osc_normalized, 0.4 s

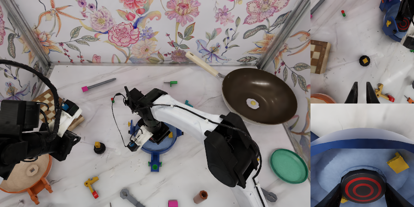R 334 -2 31, 11 -9 -99, 72 70 1, 66. L 248 246 173, 49 -29 -82, -49 -87 1, 14. Camera 8 8 696, 58 -1 -81, 0 -100 1

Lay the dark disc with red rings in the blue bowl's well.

[-0.003, 0.004, -0.005, 0.042, 0.055, 0.009, -0.28, 0.001, 0.001, 0.002, 0.000, 0.000, 0.000, 0.70]
